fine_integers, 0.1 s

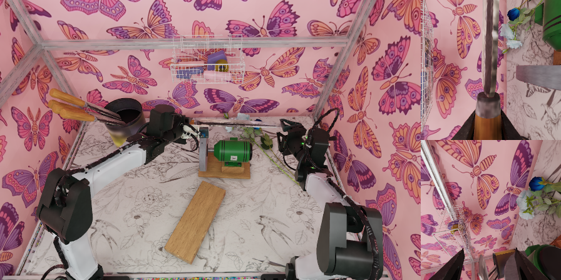R 453 -303 242, 94 27 -19, -20 1 -98, 58. L 489 20 241, 79 -45 -43, -48 0 -88, 25. Camera -119 -51 882, 63 0 -77, -1 -100 -1
45307,-30342,24245,-14410,11662,-8768,5777,48856,2036,24145,-14113,18753,-13614,2533

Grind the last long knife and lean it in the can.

42698,-31108,25124,-14315,11505,-8897,6160,48856,2036,24146,-14113,18753,-13614,0
